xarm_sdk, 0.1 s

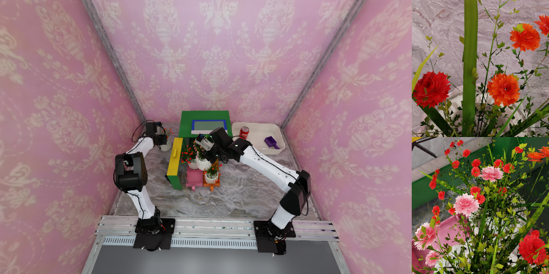R 303 59 243, 30 59 -75, 87 -49 -3, 19. L 500 357 109, 63 -1 -78, 0 -100 1, 49. Camera -100 40 889, 63 2 -78, 2 -100 0
right.set_servo_cartesian([303.2, 59.0, 242.7, -177.8, -41.7, 59.5])
right.set_gripper_position(174)
left.set_servo_cartesian([500.1, 357.5, 108.8, 179.4, -38.9, 0.1])
left.set_gripper_position(455)

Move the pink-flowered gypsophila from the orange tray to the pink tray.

right.set_servo_cartesian([287.5, 78.9, 279.5, -178.5, -50.1, 51.6])
right.set_gripper_position(39)
left.set_servo_cartesian([506.0, 357.3, 108.6, 179.4, -39.5, 0.5])
left.set_gripper_position(457)
